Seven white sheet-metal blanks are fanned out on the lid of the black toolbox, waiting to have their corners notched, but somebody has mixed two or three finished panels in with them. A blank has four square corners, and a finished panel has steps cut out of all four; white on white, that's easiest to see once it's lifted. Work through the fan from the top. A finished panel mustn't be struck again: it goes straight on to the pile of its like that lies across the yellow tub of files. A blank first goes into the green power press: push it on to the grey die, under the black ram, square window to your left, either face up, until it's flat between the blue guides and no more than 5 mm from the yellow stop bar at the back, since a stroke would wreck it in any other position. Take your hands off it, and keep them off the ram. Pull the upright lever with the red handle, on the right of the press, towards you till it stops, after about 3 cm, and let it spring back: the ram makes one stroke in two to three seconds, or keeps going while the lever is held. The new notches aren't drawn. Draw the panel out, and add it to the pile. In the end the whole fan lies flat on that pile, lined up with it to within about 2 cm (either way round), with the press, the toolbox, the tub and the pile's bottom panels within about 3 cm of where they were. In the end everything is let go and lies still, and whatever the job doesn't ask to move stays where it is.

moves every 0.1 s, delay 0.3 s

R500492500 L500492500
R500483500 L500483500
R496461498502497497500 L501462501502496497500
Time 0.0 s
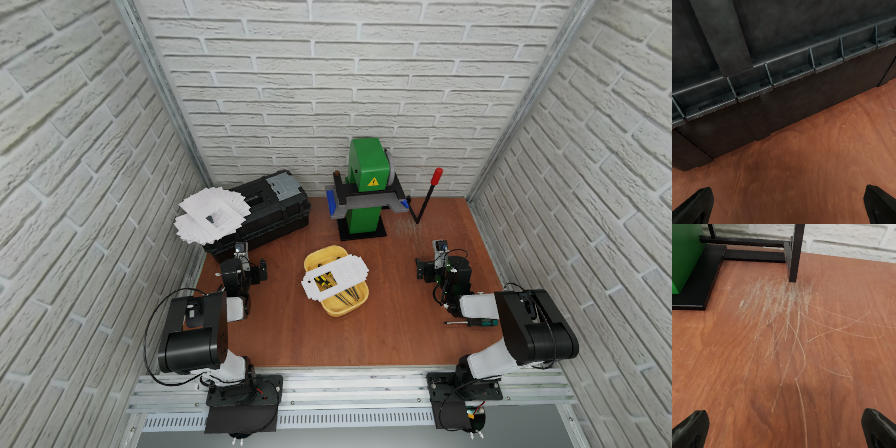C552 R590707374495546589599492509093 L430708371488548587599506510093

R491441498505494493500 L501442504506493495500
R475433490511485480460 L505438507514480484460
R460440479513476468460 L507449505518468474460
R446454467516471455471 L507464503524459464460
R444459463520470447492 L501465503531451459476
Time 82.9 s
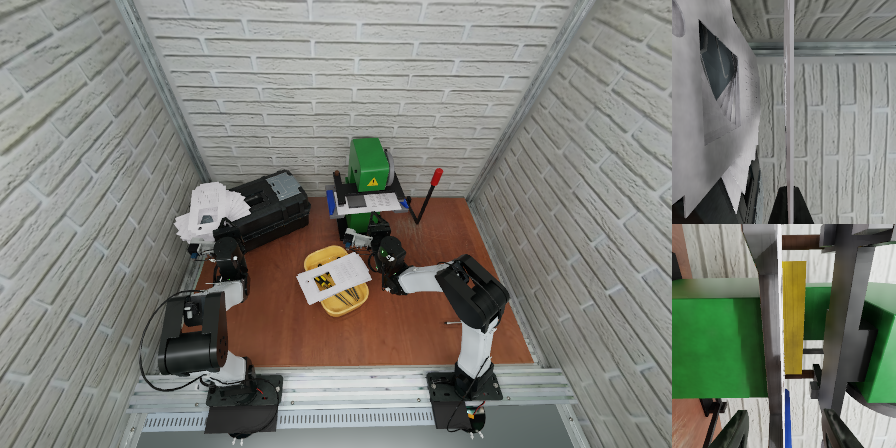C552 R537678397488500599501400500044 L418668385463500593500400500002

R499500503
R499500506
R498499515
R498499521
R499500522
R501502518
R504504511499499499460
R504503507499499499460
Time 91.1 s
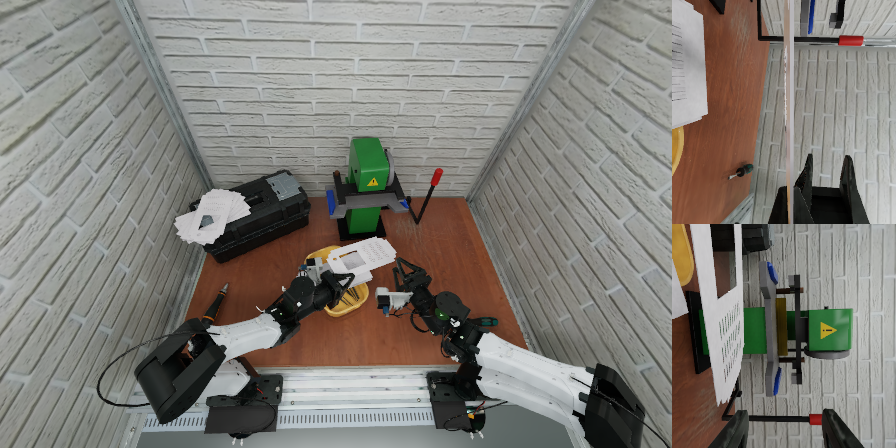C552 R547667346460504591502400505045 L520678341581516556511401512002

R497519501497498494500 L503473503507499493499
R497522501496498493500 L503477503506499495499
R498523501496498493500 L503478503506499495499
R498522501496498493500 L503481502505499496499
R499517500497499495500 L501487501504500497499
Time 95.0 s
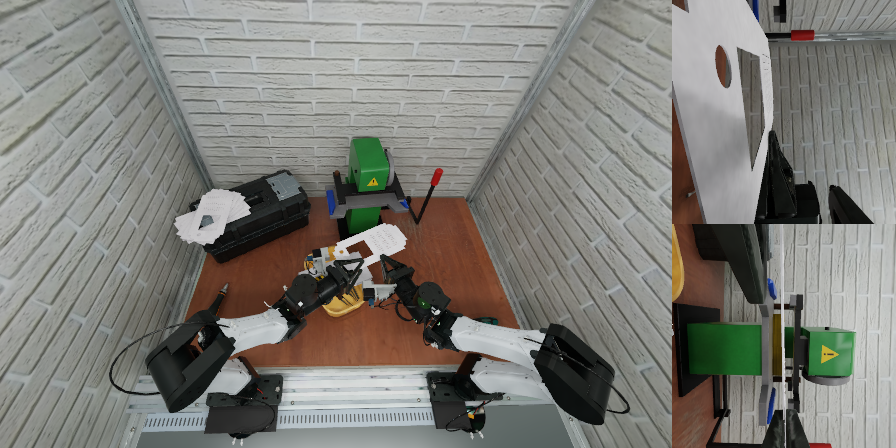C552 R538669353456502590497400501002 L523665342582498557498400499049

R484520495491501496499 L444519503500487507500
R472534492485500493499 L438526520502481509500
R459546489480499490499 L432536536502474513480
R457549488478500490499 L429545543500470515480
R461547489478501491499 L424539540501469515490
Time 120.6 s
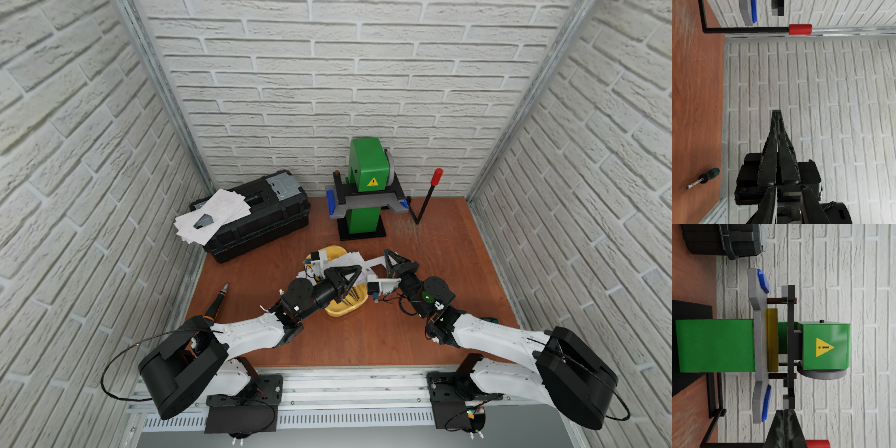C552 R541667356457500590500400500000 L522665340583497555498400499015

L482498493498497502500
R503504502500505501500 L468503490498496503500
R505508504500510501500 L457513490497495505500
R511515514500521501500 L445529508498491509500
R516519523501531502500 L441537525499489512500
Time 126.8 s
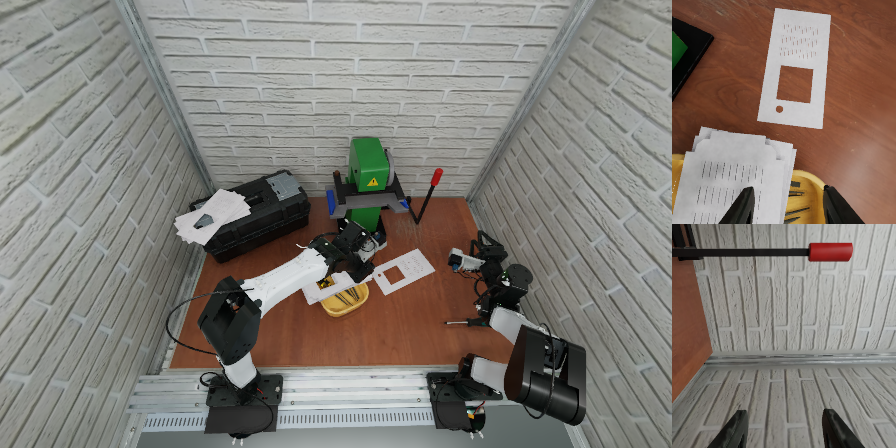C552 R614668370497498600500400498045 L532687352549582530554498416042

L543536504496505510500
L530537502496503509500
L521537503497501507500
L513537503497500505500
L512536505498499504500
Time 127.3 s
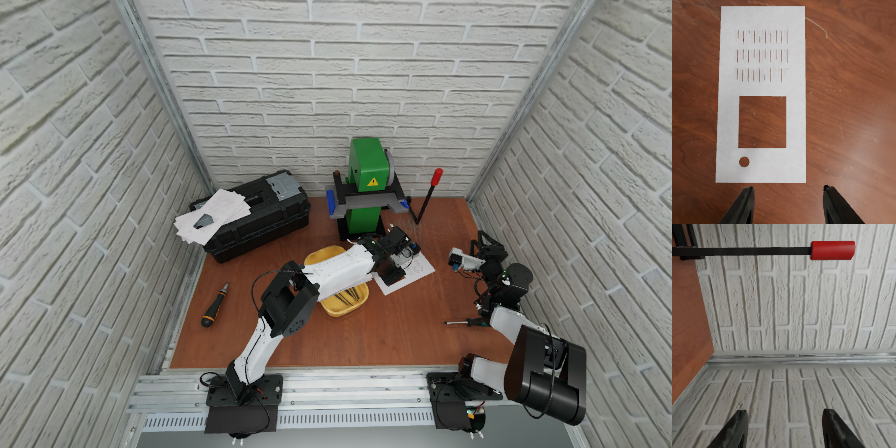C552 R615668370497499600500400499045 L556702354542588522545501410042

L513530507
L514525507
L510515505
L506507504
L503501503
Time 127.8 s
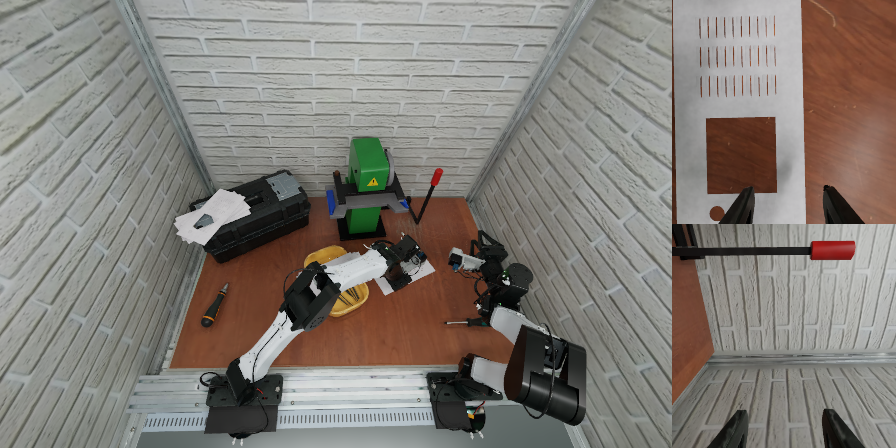C552 R615668370497499600500400499045 L562716355538591518543501410042

L502500503
L502501502
L500502501
L499504500
L498505499
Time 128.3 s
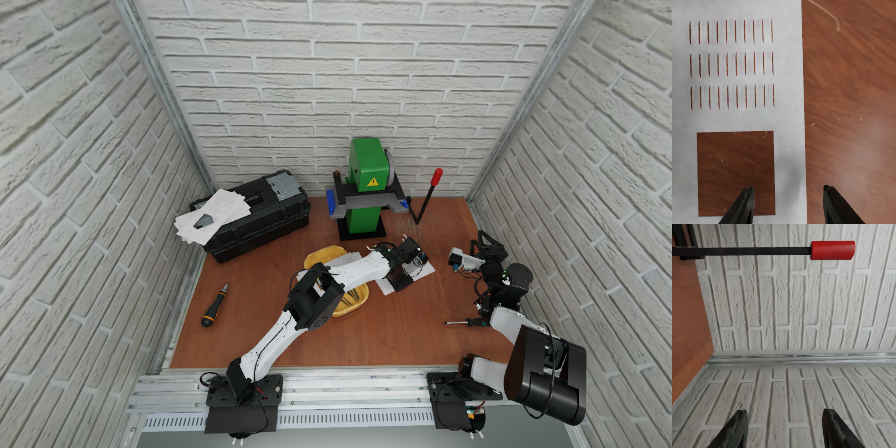C552 R615668370497499600500400499045 L564718356538590519543501410042

L498503498
L498502498
L499500499
hold
hold
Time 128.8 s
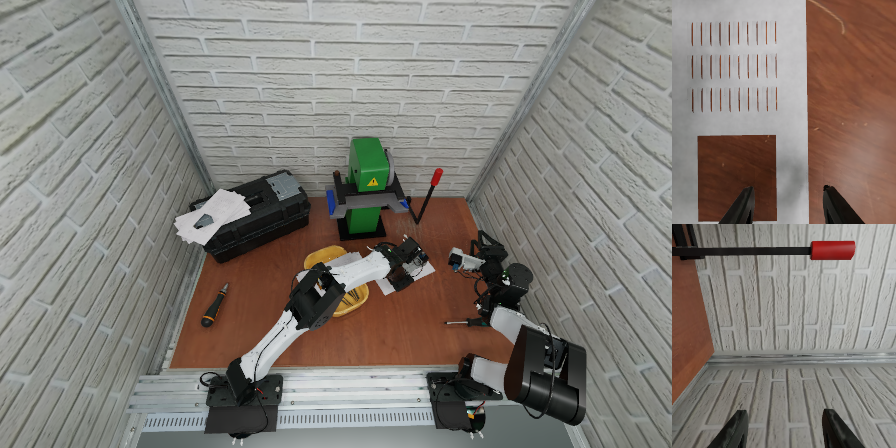C552 R615668370497499600500400499045 L565719357538590519544501410042

hold
hold
hold
L500501500
L500502499
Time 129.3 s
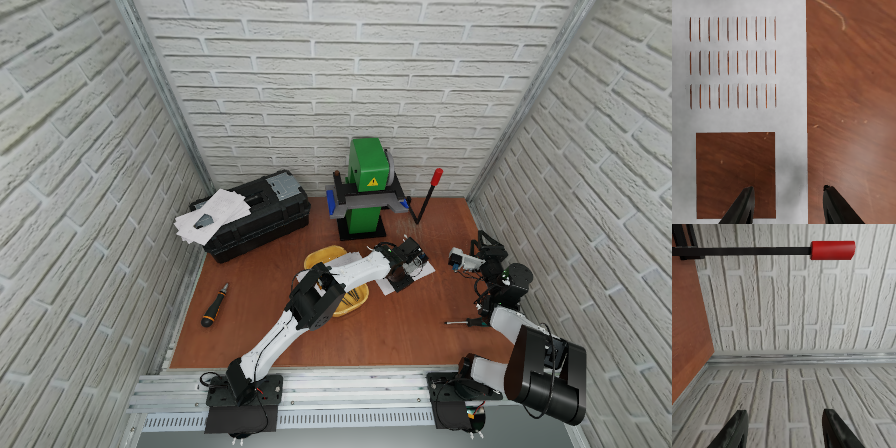C552 R615668370497499600500400499045 L564719356537591519544501410042

L500505499
L500508499
L500510499
L500512498
L499515498
L499514498
L499512498
L499511499
L499510499
L498512499
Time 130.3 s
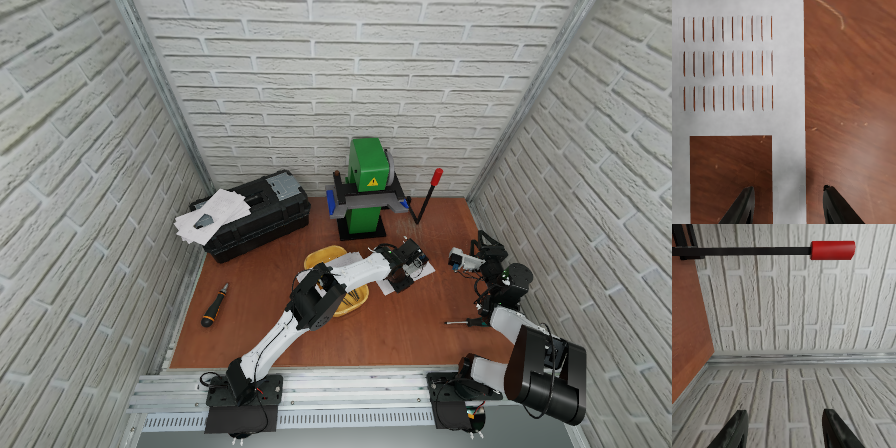C552 R615668370497499600500400499045 L565720356538591519544501410042

L498514498
L498515498
L498515499
L498515499
L498515499
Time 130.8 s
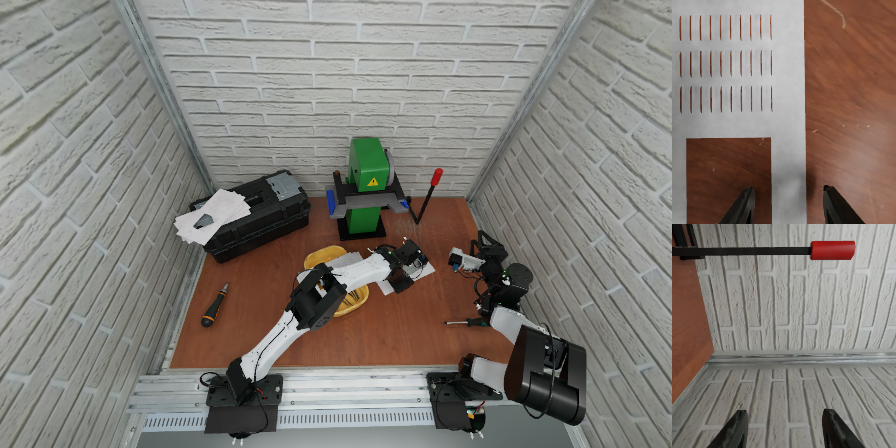C552 R615668370497499600500400499045 L565722356538590519544501410042

L498514499
L498513499
L498511499
L498511499
L497511498
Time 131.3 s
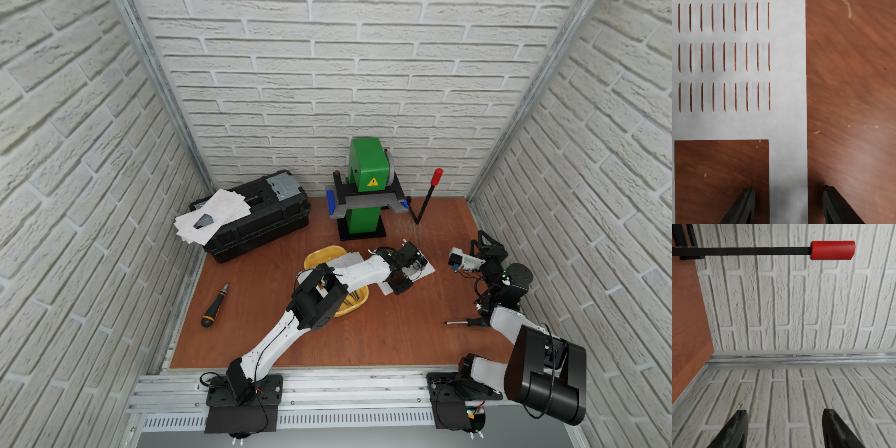C552 R615668370497499600500400499045 L565724356538591519544501410042

L497511498
L496511498
L496511498
L500500500500500500500
L500500500
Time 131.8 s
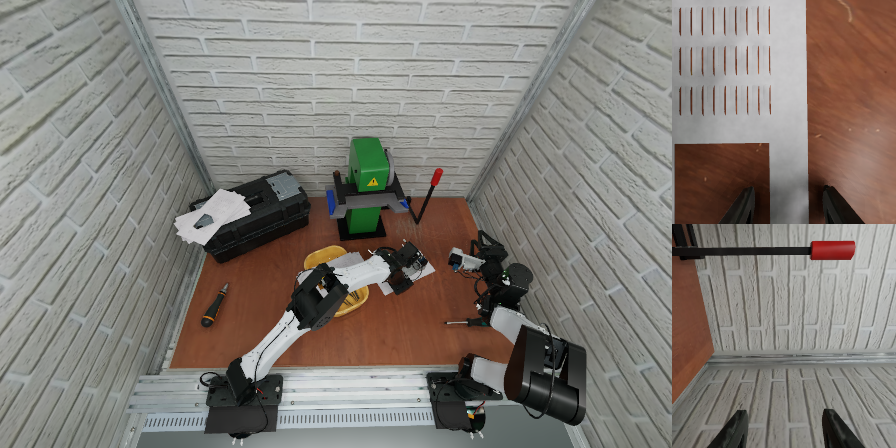C552 R615668370497499600500400499045 L566724356539590520544501410042

hold
hold
L500500500500500500460
L500502500500500500460
L500502500500500500478
L500502500500500500478
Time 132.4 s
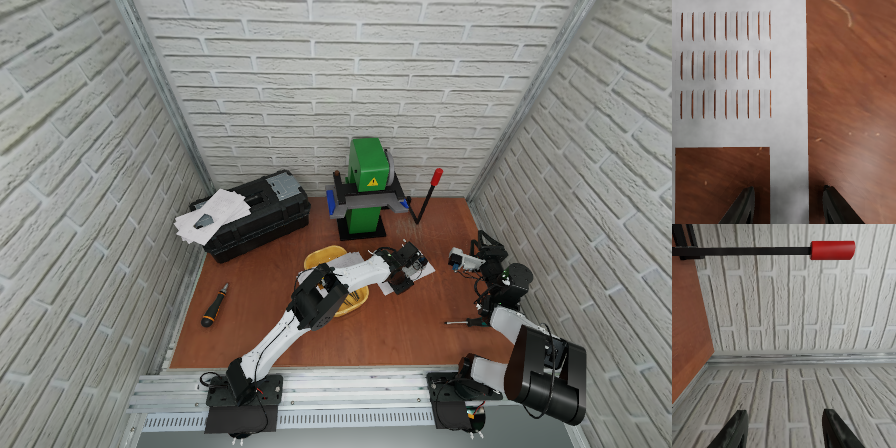C552 R615668370497499600500400499045 L566724357539590520544501410033

L500502500500500500478
L502506501
L503507502
L503507502
L502507501
L500507500
L500507500
L500507500
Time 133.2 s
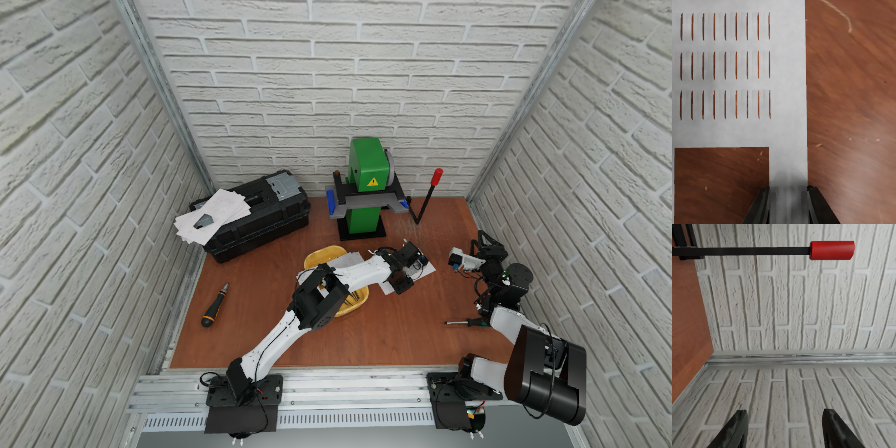C552 R615668370497499600500400499045 L567724357540589520544501410023

L500506500
L500500500
hold
hold
hold
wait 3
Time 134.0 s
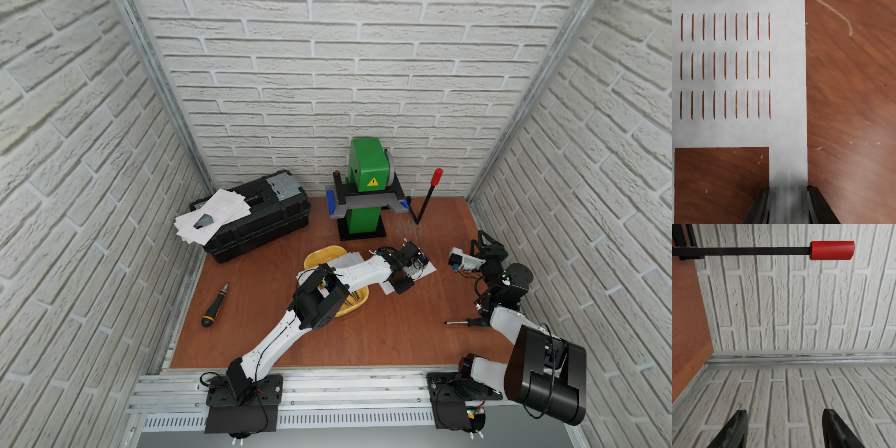C552 R615668370497499600500400499045 L567724357540589520544501410023

hold
L499499499
L499498499
L499493499
L499489499
L498480499
L498471499
L499462499
L501453500
L503452502503500496490
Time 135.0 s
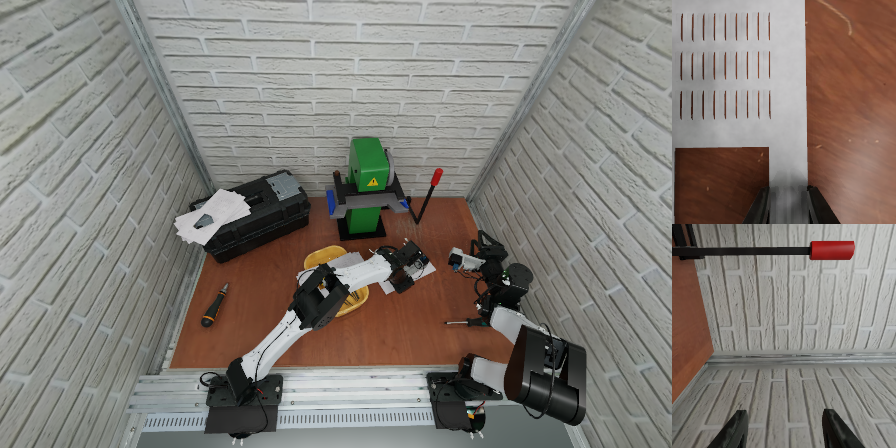C552 R615668370497499600500400499045 L567723357538590520544501410023

L504454503503500495490
L504462502503500495490
L505463503504500494490
L507465505504500493490
L507465505504500493490
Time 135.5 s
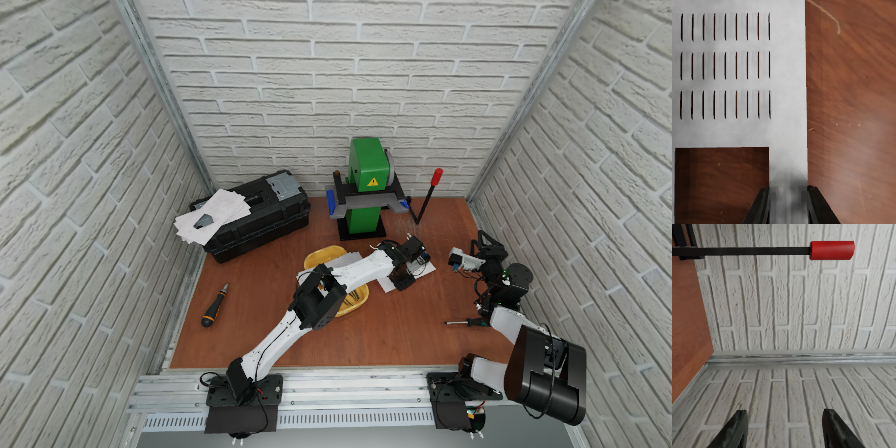C552 R615668370497499600500400499045 L565718356535592517544500410023

L508465505505500493490
L508465506505500493490
L508466506505500493490
L508468505504500493490
L506474504504500494490
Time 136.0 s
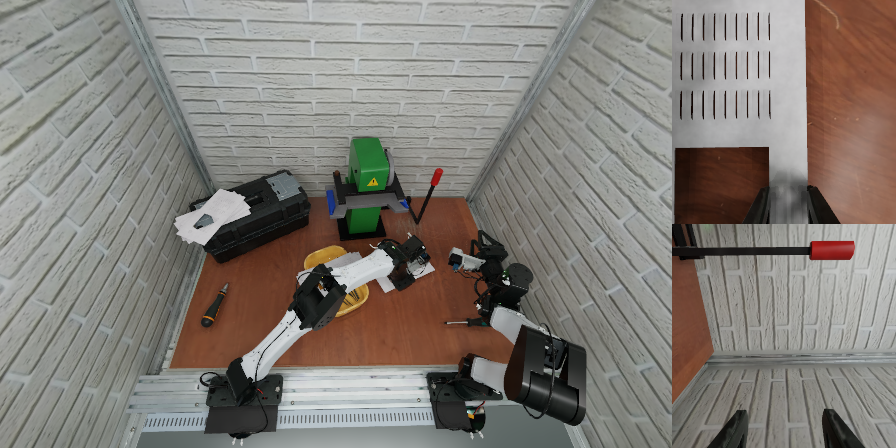C552 R615668370497499600500400499045 L565717356534593516544500410023

L504484503502500496490
L502497501
L500507500
L499510500
L499510500
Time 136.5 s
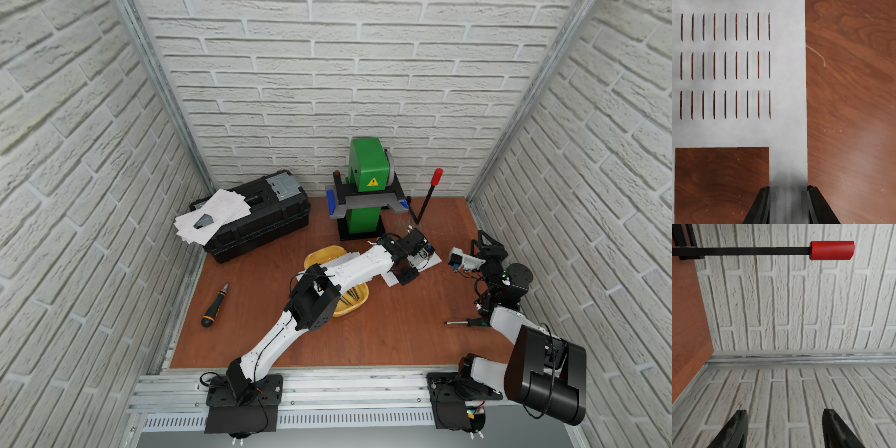C552 R615668370497499600500400499045 L567707357540589521544501410023

L499510500
L499510500
L499510499
L499510499
L498510499
L498510499
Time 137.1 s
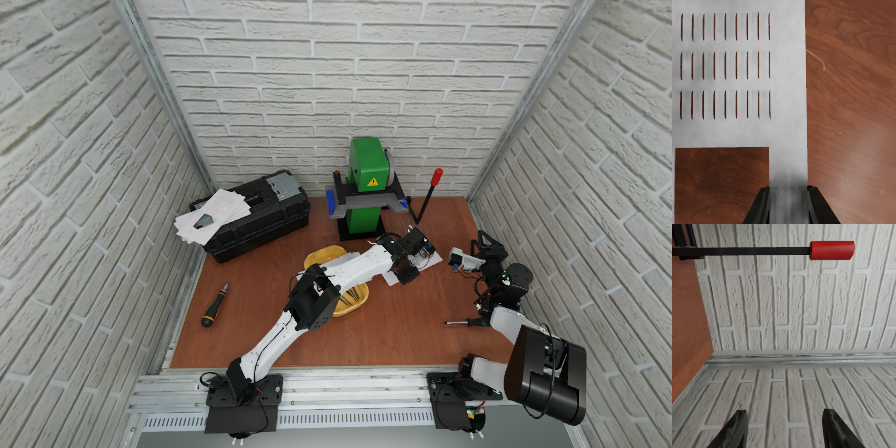C552 R615668370497499600500400499045 L567707357541589521544501410023

L498509499
L498508499
L499506499
L499503500
hold
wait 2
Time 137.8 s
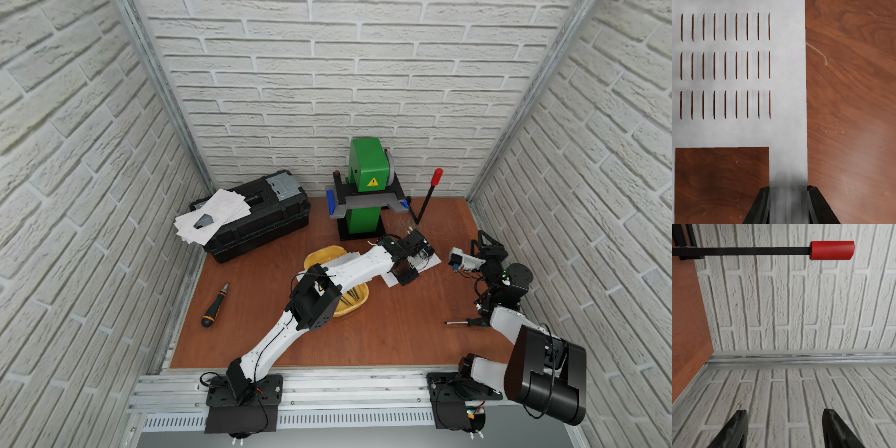C552 R615668370497499600500400499045 L567709357540589520544501410023

L499494499
L498490498
L495479496
L493468494
L488456494
L485444494502500497490
L476436495503501496490
L468433495504501495490
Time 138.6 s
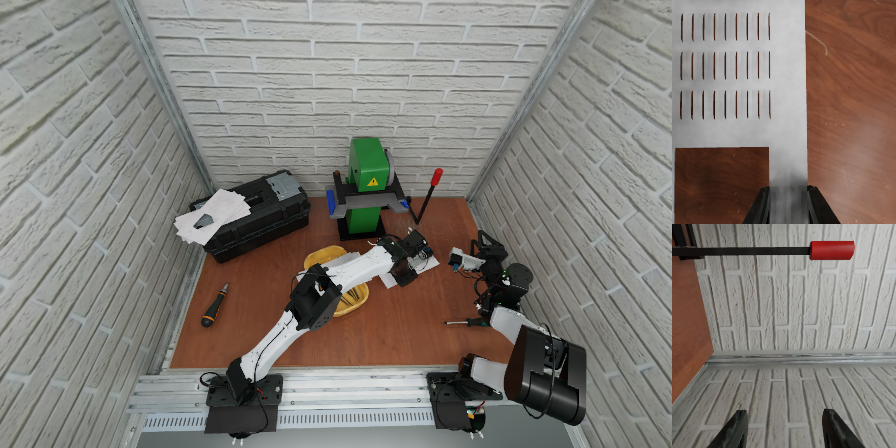C552 R615668370497499600500400499045 L565710356537591519544500410023

R490501497500499500500 L460439495503501496490
R480501495500498500500 L455448497503501497490
R460504490499495501500 L454455497502501498490
R443512486497494502500 L455457495502502499490
R435520482494494502500 L457456494502503498490
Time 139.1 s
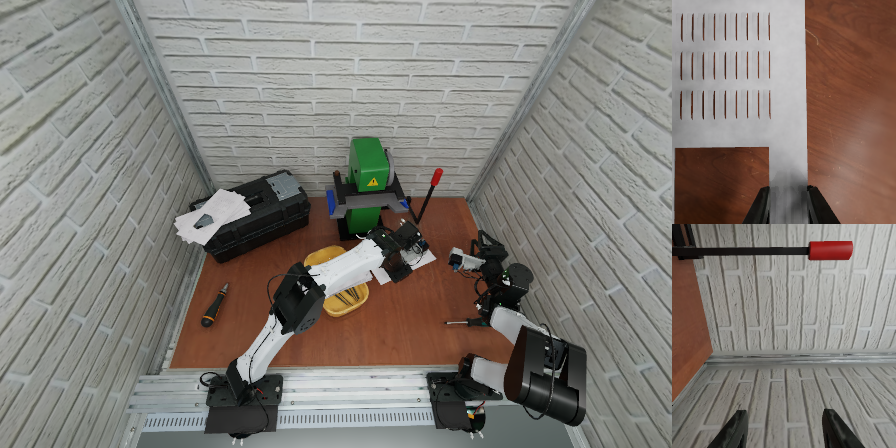C552 R614667370497498600499400498045 L556695354538590519544500410023

R436523482494496502500 L456455492502503498490
R440525481493497501500 L455456491502503498490
R442526480492497500500 L454457491502503498490
R441525476493496499500 L458461491502504499490
R439522472494494498500 L461465490501504499490
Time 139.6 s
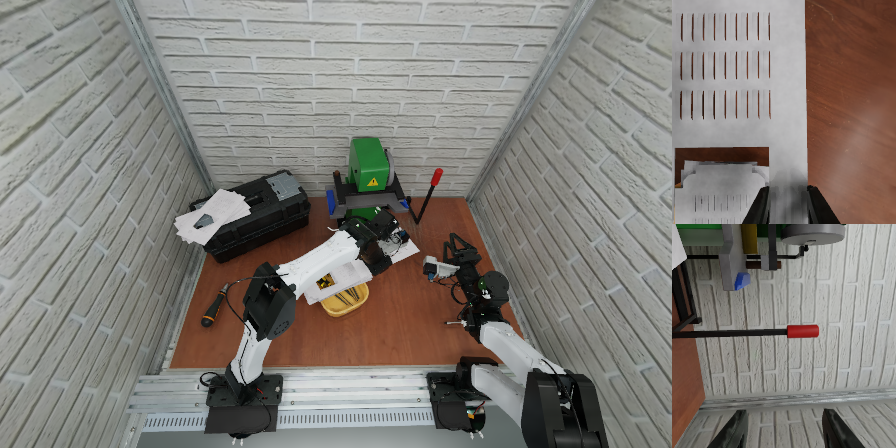C552 R586663364480493598501400493045 L539684354538590520546501411023

R439522471494493497500 L473473490501504499490
R439520471495493497500 L481481489500504499490
R449519484496496496500 L490486489500504499490
R457513496498498497500 L493488490500503499490
R475500509 L494487492
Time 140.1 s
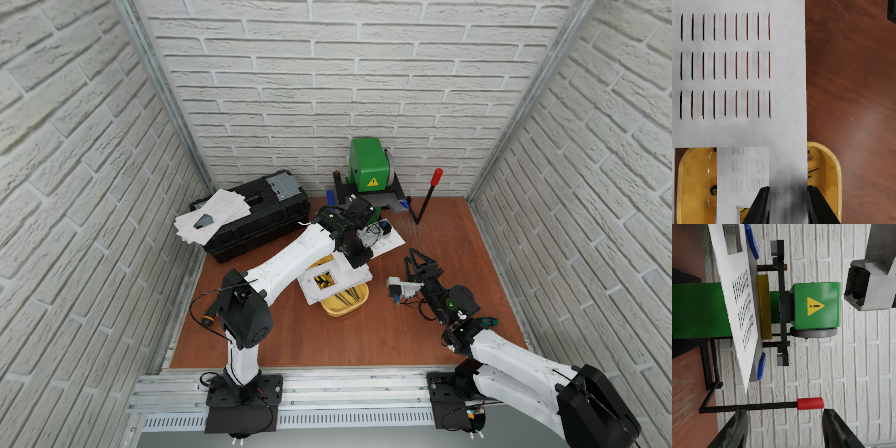C552 R554667352461496592504400497045 L526674354538590521546502411023

R486490514504503502500 L495486493
R494489510504502502500 L495486494501502498490
R497494505503501501500 L495486494501502498490
R499497502 L496486495502502498490
R498499501 L497489496
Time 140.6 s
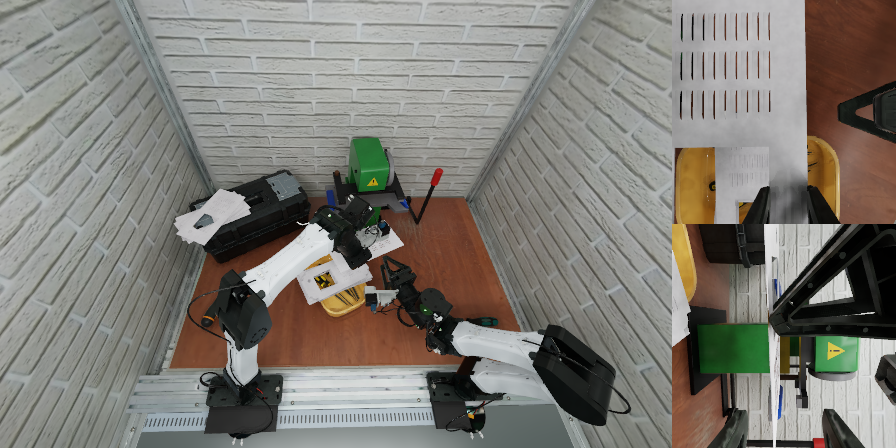C552 R539672350456502590500400502045 L525674352538590520545501411023

L498495499
R498501501
L500504501
L500504501
L501504500
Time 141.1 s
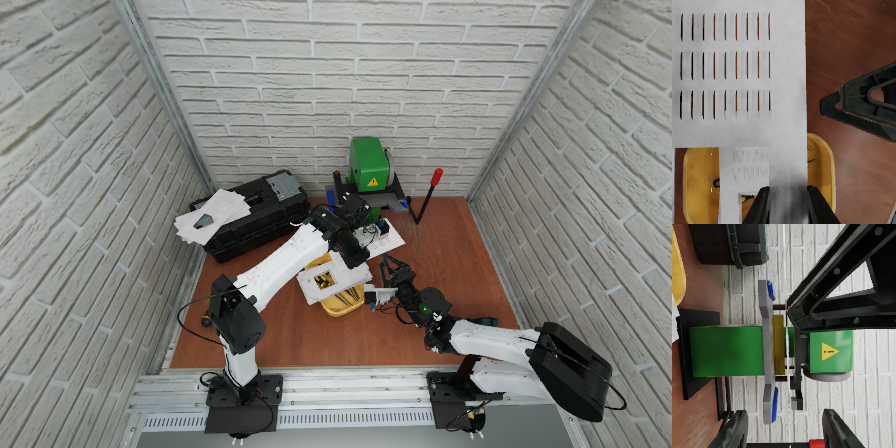C552 R539671351456500590501400500045 L524670351541589521543502410023

L501504500
L501503501
L501501501
L502501501
L502501501
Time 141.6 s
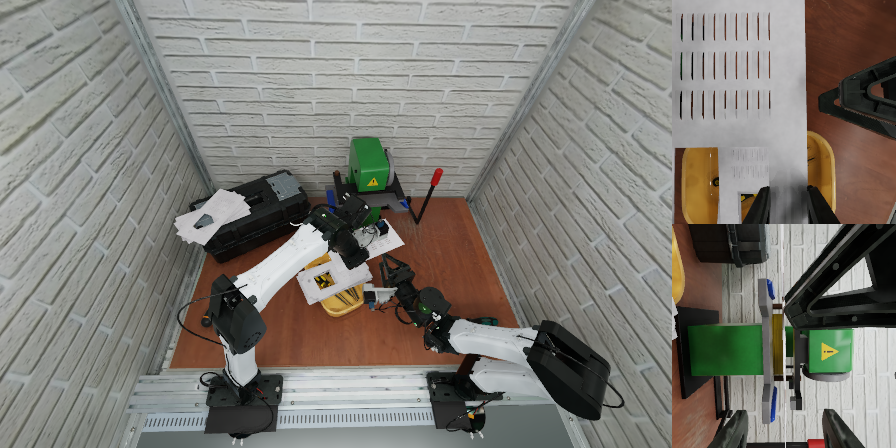C552 R539671351456499590501400500045 L523670351540589520543501410023

L501501501
L501501501
L501501501
L501501501
L501501501
L501501501
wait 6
R499501503
R497501506
R493500512500500501500
R489498517
R490496516
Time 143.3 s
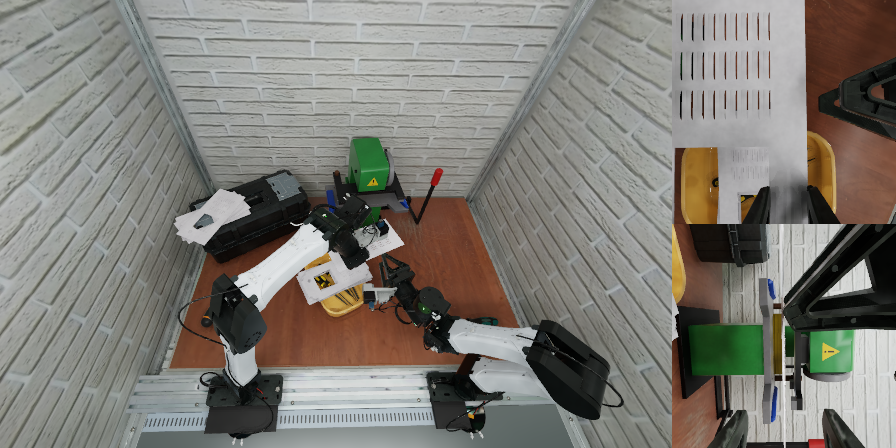C552 R539671352457500590500400500045 L524671351540589520543501410023

R492495513
R496494505502499502500
R497495502
R498496500501499502460
R498497500501499501460
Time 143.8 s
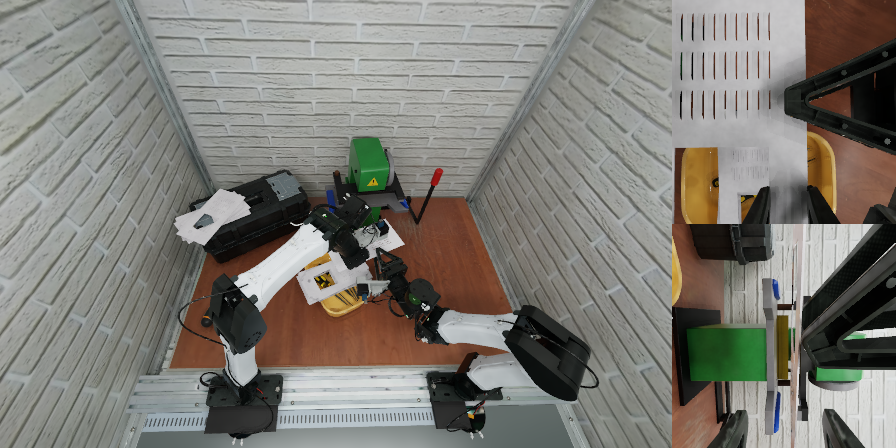C552 R535672358458501591499400501045 L524671351540589520543501410023

R499498500501499501474
hold
hold
hold
hold
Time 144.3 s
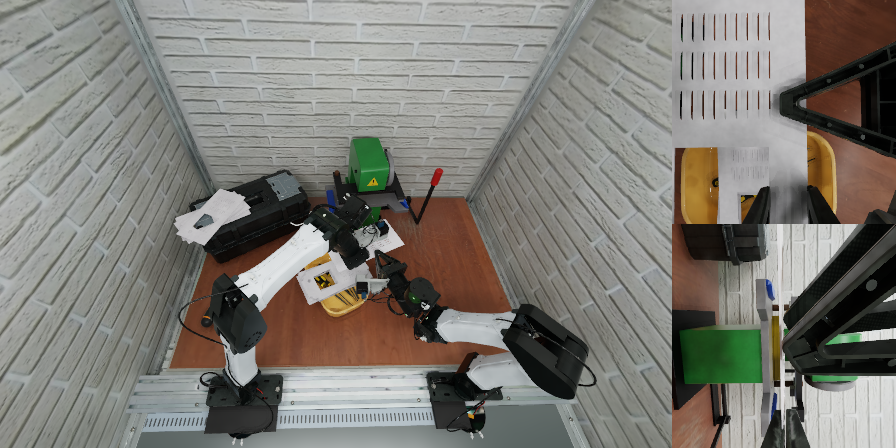C552 R535671358458499591501400499002 L524671351540589520543501410023

hold
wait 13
L500499500500500500516
L500499500500500500516
L500499500500500500514
R500497501
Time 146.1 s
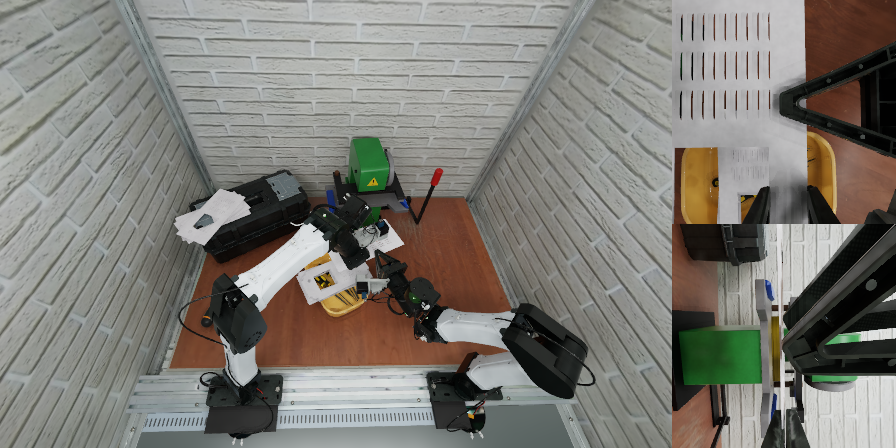C552 R535671358458499591501400499002 L524671351540589521543501410023

R501496502 L499499499
R502496502 L499498499
R502496503 L498493498
R501496502 L497489497
R501496502 L489485495498499501500
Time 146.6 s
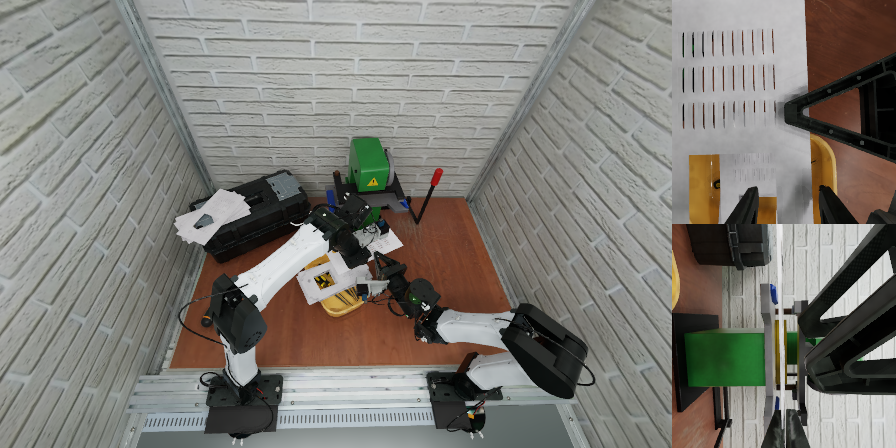C552 R535672357456500590500400500002 L524670352541589522543502410037

R501496502 L482485493498497501500
R504497503500504501499 L460492494499490496500
R507498504500507501499 L441490495501484490500
R519501513500518501499 L423490496504478482500
R530505520500528501499 L422486502508475475500
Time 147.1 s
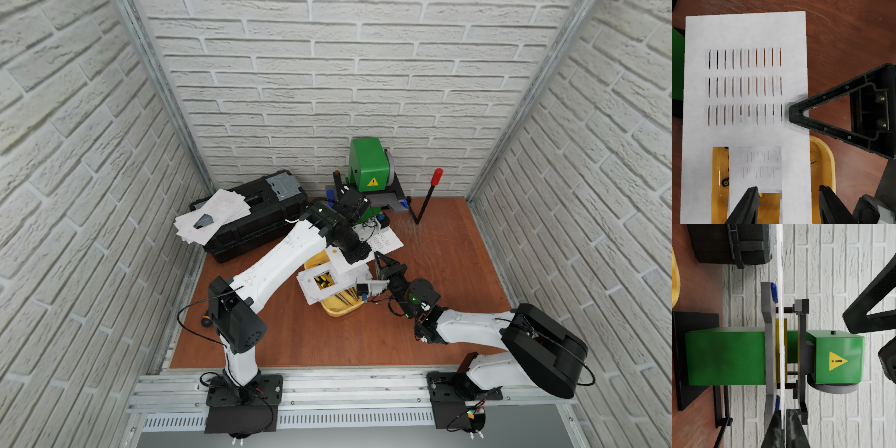C552 R535672358457500590500400500002 L523664352542588524544503410037

R527506532500527501499 L425492506508474471488
R522502539502522502499 L429496509508474469488
R512496539503513503499 L433505510508473466493
R508493536504507504499 L435511508508471464500
R502492522504502503499 L436514507509471461500
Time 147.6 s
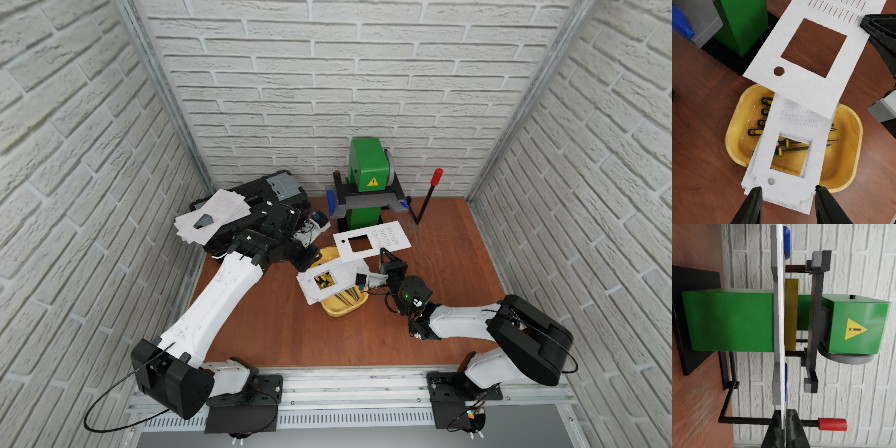C552 R541677365479503598497400503002 L488662350548576544571495430030

R498493511503500503499 L436512508511471459500
R497494503503498503499 L435511510512474457500
R496494501502498502499 L435509509514476457500
R496495501502498502499 L435504509515480459500
R497496501502498502499 L436500507516483461500
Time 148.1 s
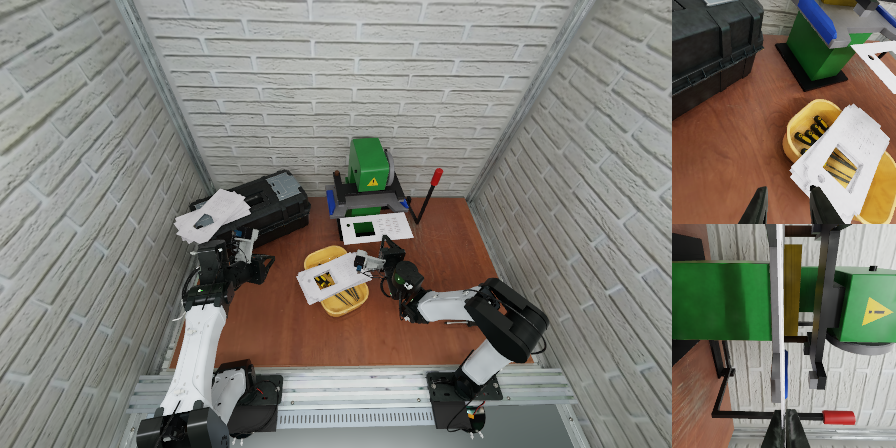C552 R545677376490502599498400502002 L454673352545551573588463471026

R497496501502498502499 L435494507516486465500
R497497501 L434491505517487468500
R498497501 L444486509517491475500
R499498501 L455485512516493480500
L475483513513497488500
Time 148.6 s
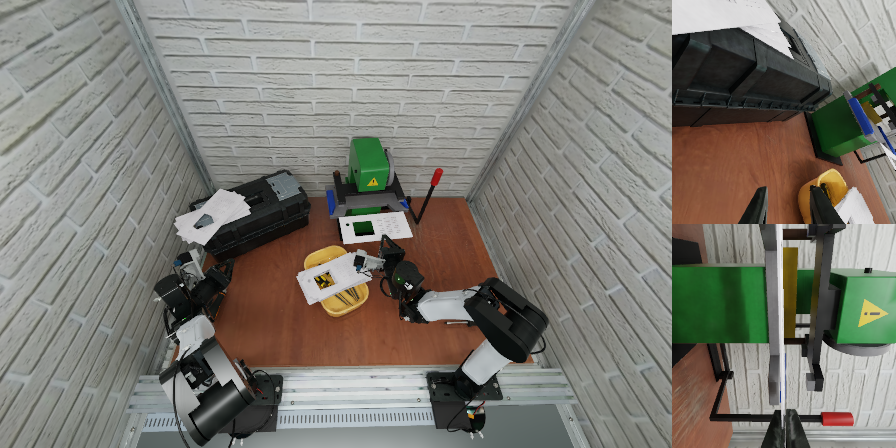C552 R544676376489501599499400501002 L423682356531522593564423497026

L488477515511499496500
L496476509509500501500
L498486505506500501500
L501497501
hold
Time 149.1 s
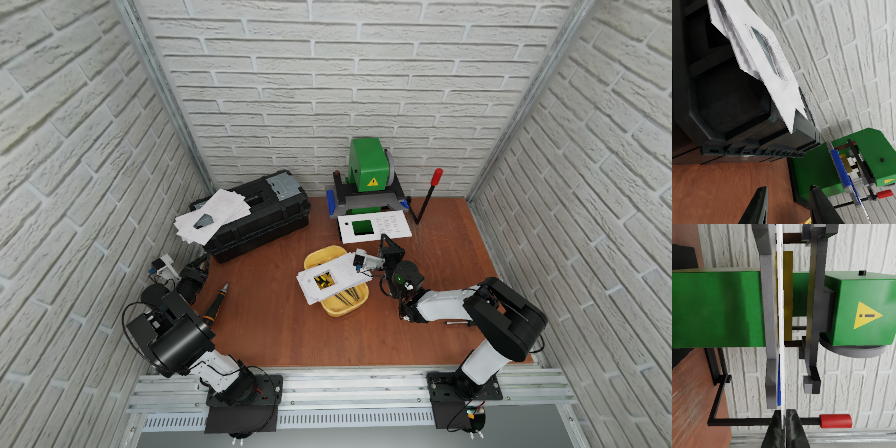C552 R544675376488499599501400499002 L407681361524504597545411492026

hold
L502502501
L502503501
L501503500
L500503499
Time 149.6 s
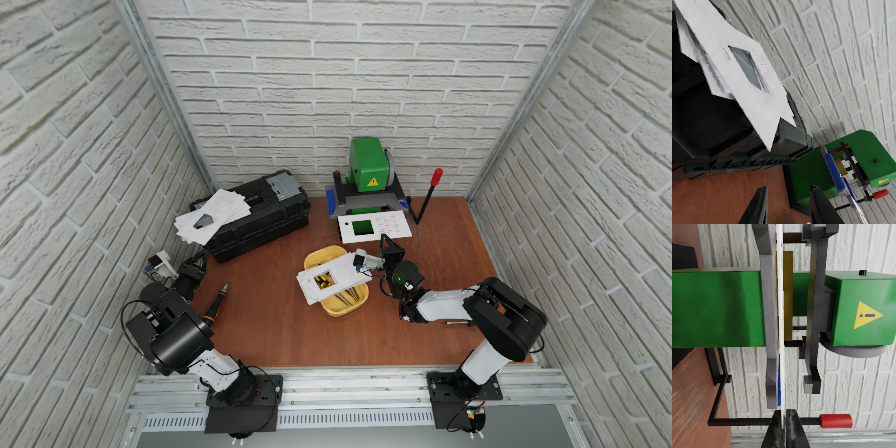C552 R544675376488499599501400499002 L406678361525500597546412488026

L500502499
L500503499
L500502499
L500502499
hold
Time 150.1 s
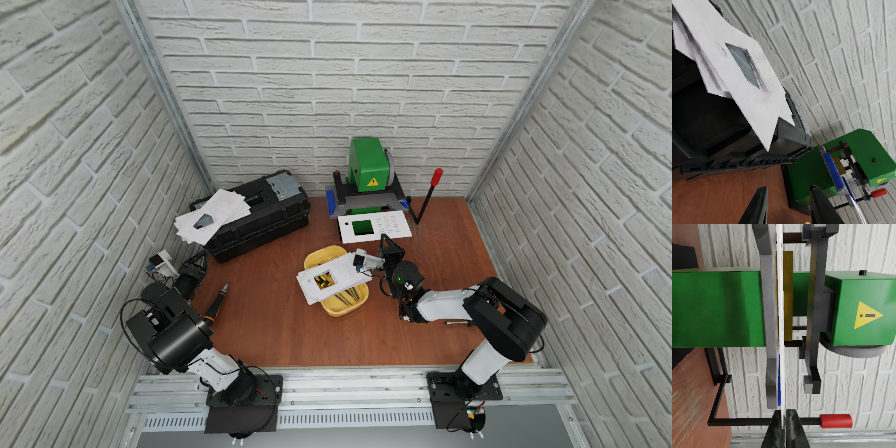C552 R544675376488499599501400500002 L407678362525500597546412488026

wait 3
R500501505 L499501504498500494500
R499502510499500499499 L499502508496500487500
R498502524 L499501518492500473500
R495502534 L498500528490500461500
R493505542498499499499 L496497534490500463500
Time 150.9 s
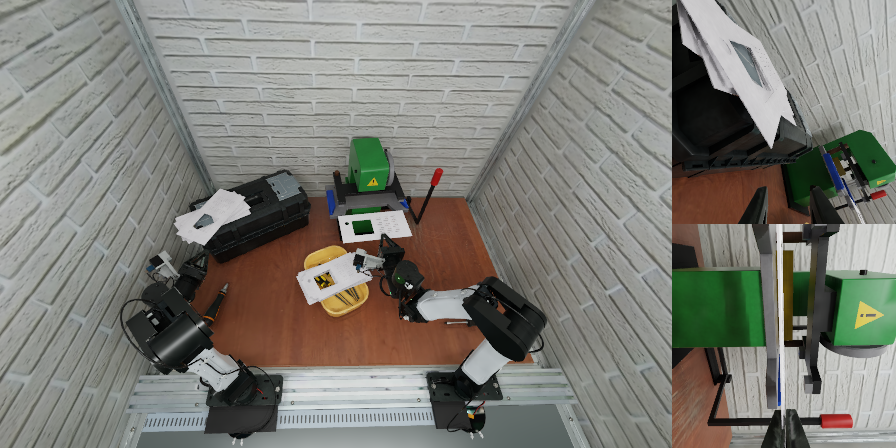C552 R544675377488499599501400499002 L407679362525500597543411489026

R491509543497499498499 L495498534491499467500
R490511541497498498499 L494498528494498478500
R490512539497497498499 L495498523497498487500
R491510534498497498499 L495498515498498493500
R492508531498497498499 L496496509500499497500
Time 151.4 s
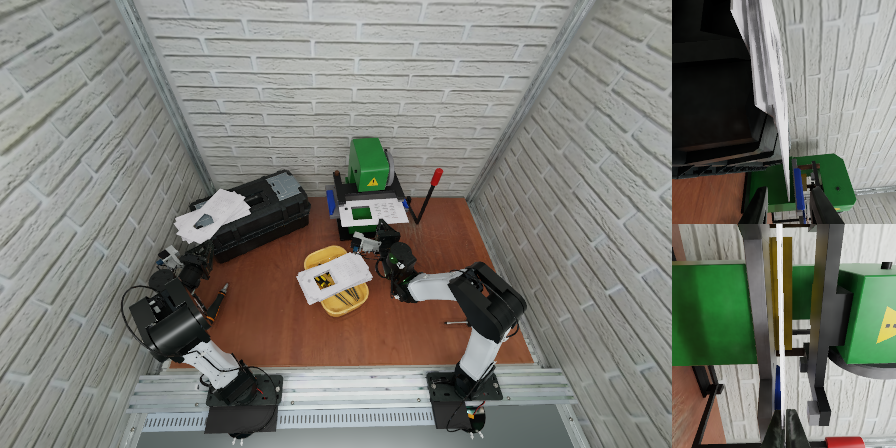C552 R543675393491498600501400498002 L408680372526501597508400499026

R493507524498498498499 L496496506
R494506519498498498499 L497496505
R495506512 L498496504
R496506508 L498495504
R496504507499499499499 L499496503
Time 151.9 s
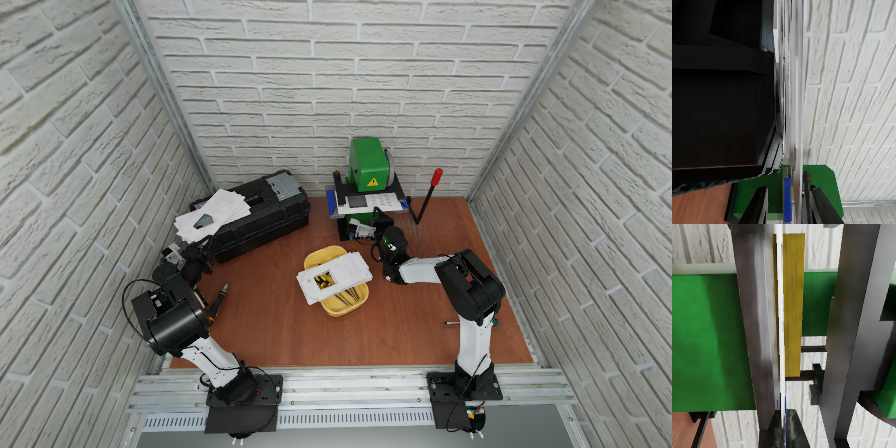C552 R541676406490498600501400498002 L407680375524501597500400501026

R496503507 L499497502
R496503507499499499515
R496503507499499499515
R497504506499498499511
R498508501498498498500
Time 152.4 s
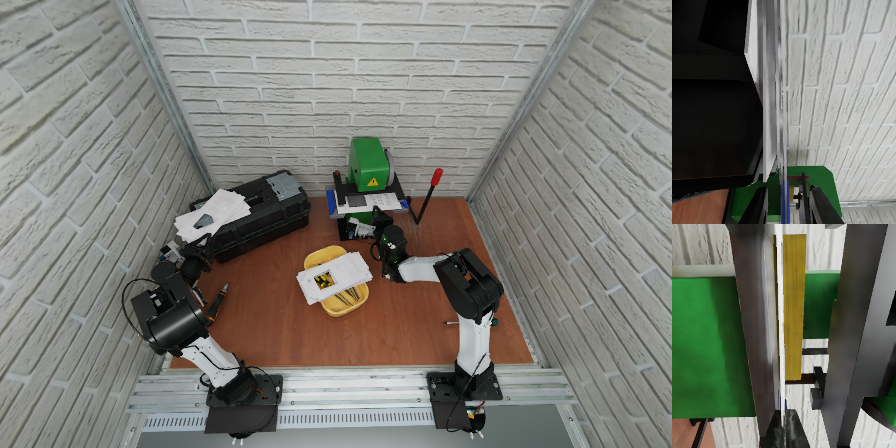C552 R540676407490498599501400498003 L407679376524500597500400500026

R499508500497499498500
R499508500
R499504498498500499538 L501501500500500500474
R500501496499500499538 L501500500500500500474
R501497488499500499521 L501500500500500500491
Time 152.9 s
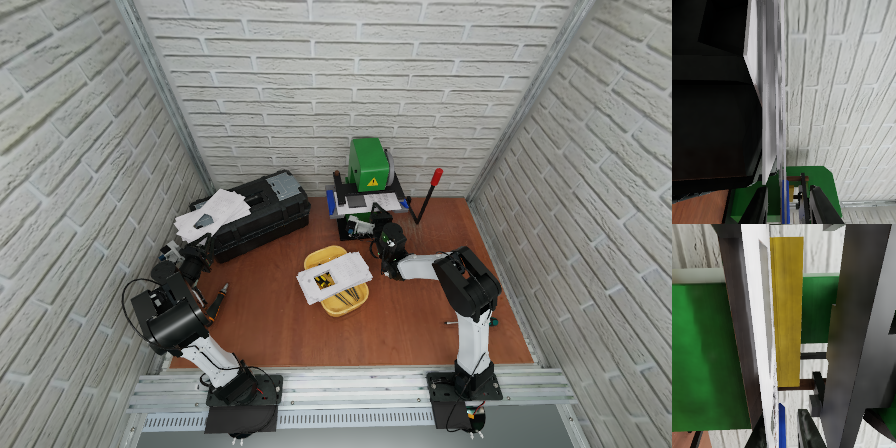C552 R540676409489498599502400498015 L406679376524500597500400500026

R502494479
R509491466498500504500 L500498500
R515483457499500509500 L500496500
R529473461499499529500 L500485499
R542468470497500546500 L501475497
